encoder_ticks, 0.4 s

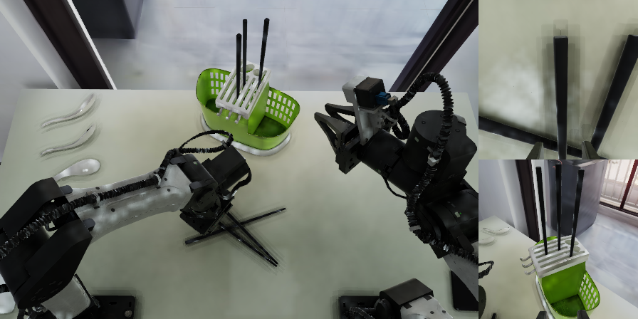R joints 21 53 50 -12 -19 -6, 293 -142 319, 74 62 -26, 65 -76 1, 21. L joints -50 102 63 -46 4 -102, 197 53 34, -1 -11 -99, 79 -61 6, 28. Camera -21 2 840, 41 -1 -91, 0 -100 1
2283,2652,2612,1907,1833,1984,21,1477,3214,2766,1526,2097,883,28

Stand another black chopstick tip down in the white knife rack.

2283,2652,2612,1907,1833,1984,21,1480,3257,2778,1526,2095,886,28
